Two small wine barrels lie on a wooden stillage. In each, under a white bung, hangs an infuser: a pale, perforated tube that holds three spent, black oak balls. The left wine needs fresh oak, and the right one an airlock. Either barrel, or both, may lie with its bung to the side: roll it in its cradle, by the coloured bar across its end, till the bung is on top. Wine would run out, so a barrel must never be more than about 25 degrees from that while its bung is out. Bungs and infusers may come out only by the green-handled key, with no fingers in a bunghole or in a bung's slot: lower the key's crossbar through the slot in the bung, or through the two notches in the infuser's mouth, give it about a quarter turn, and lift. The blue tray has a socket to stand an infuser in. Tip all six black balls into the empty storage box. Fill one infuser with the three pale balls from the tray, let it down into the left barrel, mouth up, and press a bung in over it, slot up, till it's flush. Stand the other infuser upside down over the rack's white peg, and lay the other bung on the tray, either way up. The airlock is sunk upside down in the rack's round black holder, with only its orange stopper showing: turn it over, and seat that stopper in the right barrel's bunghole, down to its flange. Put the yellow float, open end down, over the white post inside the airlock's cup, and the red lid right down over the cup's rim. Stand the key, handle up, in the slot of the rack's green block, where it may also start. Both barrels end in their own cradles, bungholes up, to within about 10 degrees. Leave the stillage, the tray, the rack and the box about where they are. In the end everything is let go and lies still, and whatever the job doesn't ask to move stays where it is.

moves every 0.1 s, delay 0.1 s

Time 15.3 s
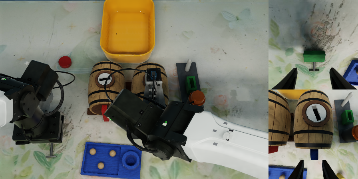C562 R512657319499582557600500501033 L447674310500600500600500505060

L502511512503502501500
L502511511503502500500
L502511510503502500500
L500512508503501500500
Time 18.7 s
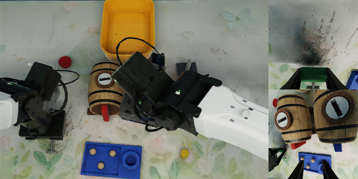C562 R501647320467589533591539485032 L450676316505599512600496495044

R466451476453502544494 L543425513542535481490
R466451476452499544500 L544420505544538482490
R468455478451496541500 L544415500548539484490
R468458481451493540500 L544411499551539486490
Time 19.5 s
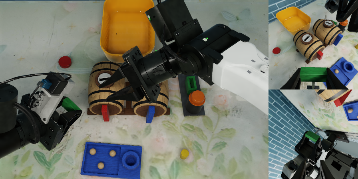C562 R486624318413545479546557431023 L472633316560548564568511428044

R494490491483493510500 L533418483556528493490
R497494492488494507500 L528432482549524494490
R498495494492495506500 L521454484535518497490
R498496495494496505500 L517469486525514498490
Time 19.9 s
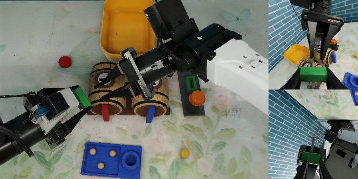C562 R485623317412539473545551427021 L479621314575522563553537424044

R498497495495496504500 L511477489516510498490
R499498495495496504500 L508483491510507498490
R499498495495496504500 L506483492507506498490
R499498496496497503500 L505483493506505497490
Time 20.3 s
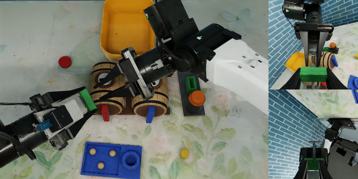C562 R484622316412537471545550426021 L482619312579516559547547425044

R500499497497498503500 L504482494506504497490
R500499498 L503482494506504496490
L503482494506504496490
R501502499 L503482494505504496490
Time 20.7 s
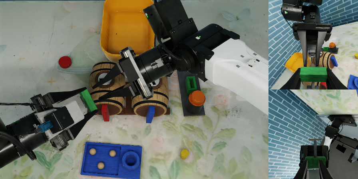C562 R484621316411533469545550426021 L482619312580516558546547425044

R501504499 L502484495505503497490
R501504499 L501486496504502498490
R501504499 L500489498503501498490
R501502500 L500492499
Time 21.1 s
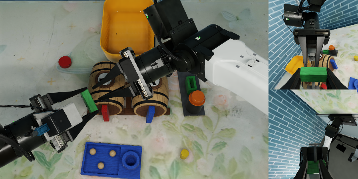C562 R484621315411533468545550426021 L483617311582513556544548425044

L500494500
L500495501
L500496501
L500497501
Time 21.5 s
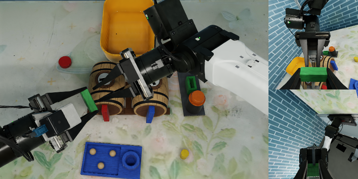C562 R484622315411533468545549425021 L483615310582511556545549425044

hold
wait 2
R497500503502501499500
R494500505503503499500
R489502503504504499500
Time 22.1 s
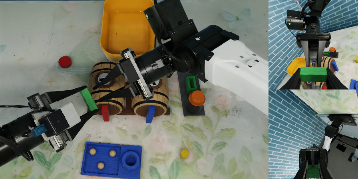C562 R484622316411533469545549425021 L483615310582511556545549425044

R484503501504504499500
R484504496503503499500
R484503491503501499500
R488501493
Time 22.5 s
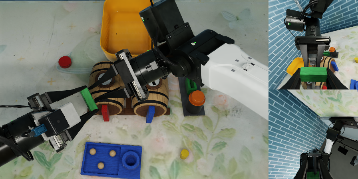C562 R481624315411535472543550425021 L483615310582511556545549425044

R492499496
R495497498
R497497498
R497497498
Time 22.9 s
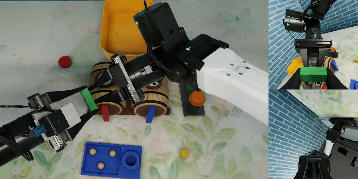C562 R479625315411536472543550425021 L483615310582511556545549425044

R497497497
R497496497
R498496497
R499495498
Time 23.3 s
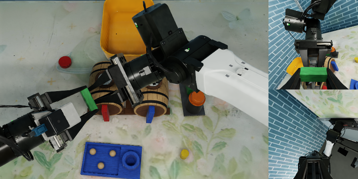C562 R479625315411536473543550425021 L483615311582511556545549425044

R499495498
R500495498
R500496498
R500497499500499500479
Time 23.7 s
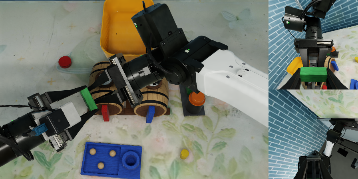C562 R478624314411536473543551426021 L483615311582511557545549425044

R501499500500499500479
R501500501500499500494
hold
hold
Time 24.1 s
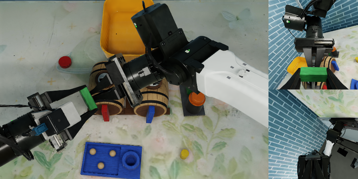C562 R478624314411536473543551426005 L483615311581511557545549426044

hold
hold
hold
hold
hold
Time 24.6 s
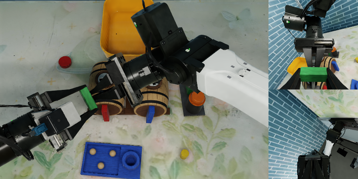C562 R479624314411537473543551426005 L483615311581511557545549426043

hold
hold
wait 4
L500501500500500500514
L500501500500500500514
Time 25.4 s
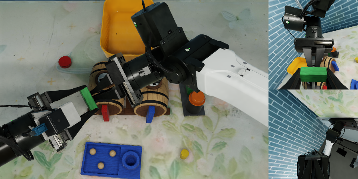C562 R479624314411537472544551426005 L483615311582511557545549426044

L500501500500500500513
hold
R499500502 L499501501
R499500502 L499501501
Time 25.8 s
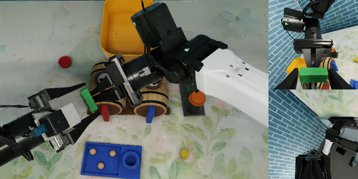C562 R478624313411535471545552427005 L483615310582511556544549425056

R500501502 L499501501
R500501503 L498501502
R500501502 L488522506491490510500
L478542510483481520500
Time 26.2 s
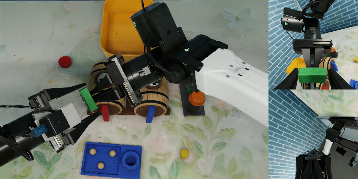C562 R478623314411535471544552427005 L483616310582512556544549425056

L472540506478474528500
L468527501478471534500
L469512494478472536500
L468507491477472538500
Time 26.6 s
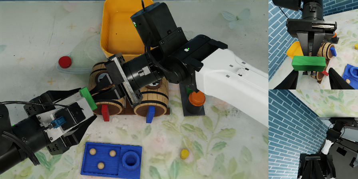C562 R478624314411536472544552426005 L479620310562541567548547426056

L477500489479476535500
L484495488481479532500
L494492492486485525500
L500487495491490517500
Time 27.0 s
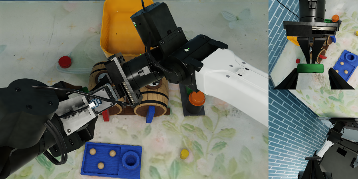C562 R478624314411536472544552426005 L481615308539565565546548425056

L496494496495494511500
L490501497497495508500
L487505498498496506500
L490503499499497505500
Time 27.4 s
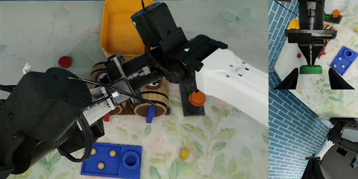C562 R478624314411536472544552426005 L483612307530571563545548425056

L493501500499498503500
L494500500500498503500
L496500500
L497500501
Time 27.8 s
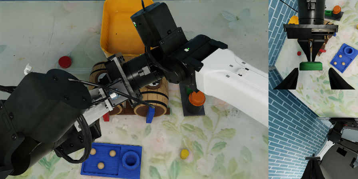C562 R478624314411536472544552426005 L482612307527573563545548425056

hold
hold
hold
hold
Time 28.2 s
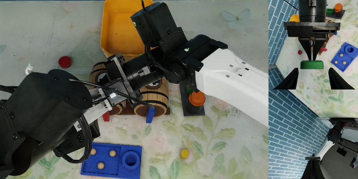C562 R478624314411536472544552426005 L481612307526573563545549425056

L503499502501502499500
L506499505502503499500
L507502509503503499500
L508506512503503499500
L505511512502502500500
L502516511
